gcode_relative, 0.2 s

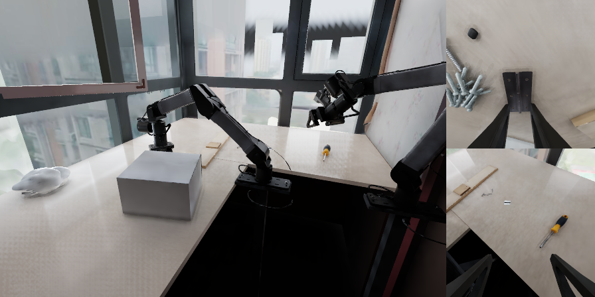R 230 49 206, 59 43 -68, 59 -81 0, 92. L 0 691 18, -4 -5 -100, 74 -67 0, 34. Camera -777 114 446, 88 32 -36, 35 -94 0

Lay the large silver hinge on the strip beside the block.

T1 G91 G1 X0.0 Y0.0 Z0.0 A0.0 B0.0 C0.0 S92.0
T2 G91 G1 X37.3 Y-26.7 Z22.3 A0.2 B-0.2 C-8.4 S23.6
